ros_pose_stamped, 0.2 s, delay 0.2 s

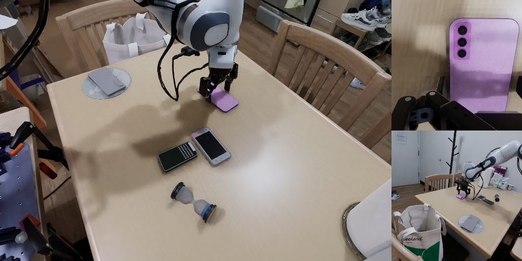R 722 44 6, 0 0 -100, 98 17 0, 88. Camera 372 -423 533, 31 55 -78, 87 -49 -1
pose: {position: {x: 0.7218, y: 0.0437, z: 0.0062}, orientation: {x: 0.642, y: 0.766, z: -0.001, w: 0.001}}
gripper: {position: 0.0875}

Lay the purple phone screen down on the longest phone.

pose: {position: {x: 0.7197, y: 0.0423, z: 0.0070}, orientation: {x: 0.640, y: 0.768, z: -0.004, w: -0.003}}
gripper: {position: 0.0480}
